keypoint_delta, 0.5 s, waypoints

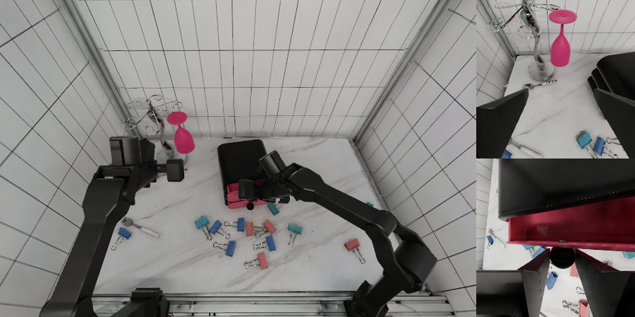R 50 648 365, -49 83 27, 87 47 16, 28. L -244 503 394, 1 62 78, 100 0 -1, 86. Camera 802, 0 77 64, 100 0 0

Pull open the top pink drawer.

R505500470506503501494497499 L500500500500500500500500500
